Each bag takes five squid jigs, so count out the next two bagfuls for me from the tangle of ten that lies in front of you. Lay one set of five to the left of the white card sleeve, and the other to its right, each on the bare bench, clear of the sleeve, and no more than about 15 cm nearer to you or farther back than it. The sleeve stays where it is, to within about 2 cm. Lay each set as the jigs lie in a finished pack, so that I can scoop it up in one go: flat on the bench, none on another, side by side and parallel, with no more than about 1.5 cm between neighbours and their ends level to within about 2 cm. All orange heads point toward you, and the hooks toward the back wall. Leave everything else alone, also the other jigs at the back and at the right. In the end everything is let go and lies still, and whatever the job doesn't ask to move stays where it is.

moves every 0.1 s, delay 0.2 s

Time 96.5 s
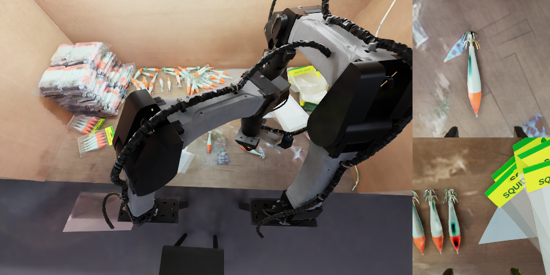C566 R546611344502599511600499492042 L531621292521597485453496412041

L499481505503499497500
L500483505503499497500
L500488505503499498500
L499495504
L498501503
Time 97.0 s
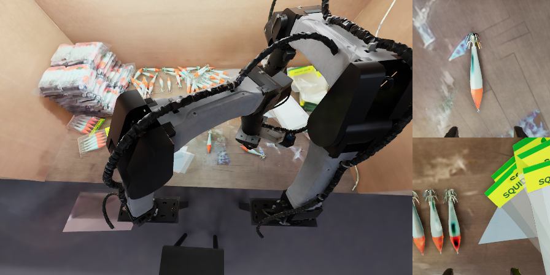C566 R546611344502599511600499492042 L531616293524596487453499412041

L498503503
L499503502
L500503501
L500502501
L500502500
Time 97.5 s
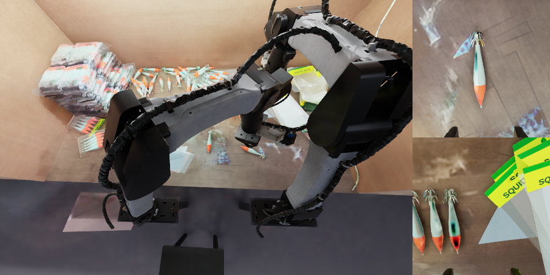C566 R546611344502599511600499492042 L531616293524596487454500411041

L500502500
L501502500
L500502500
L500502499
L500502499
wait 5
L501508501499499500495
L502515502499498501495
L503524503
L503531504499497502500
